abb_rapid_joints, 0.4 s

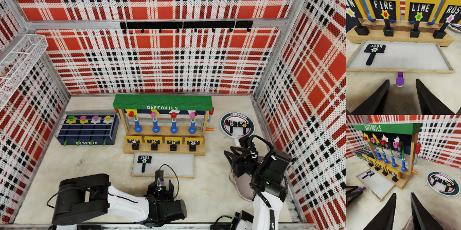R joints -29 43 24 -18 -56 -32, 255 -286 190, 79 51 -34, 53 -85 -2, 30. L joints -81 114 51 -7 -58 -69, 194 -22 34, 87 -5 -49, -4 -100 5, 55. Camera -130 -72 877, 64 1 -77, 0 -100 -1
T_ROB_R: MoveAbsJ [-29.0,43.2,23.9,-18.4,-56.1,-32.2], vmax, fine, tool0;
T_ROB_R: g_MoveTo 29.6;
T_ROB_L: MoveAbsJ [-81.2,113.6,50.8,-6.9,-58.2,-69.5], vmax, fine, tool0;
T_ROB_L: g_MoveTo 55.2;

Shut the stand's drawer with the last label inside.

T_ROB_R: g_MoveTo 29.9;
T_ROB_L: MoveAbsJ [-79.0,115.6,49.8,-3.0,-57.3,-64.9], vmax, fine, tool0;
T_ROB_L: g_MoveTo 54.4;
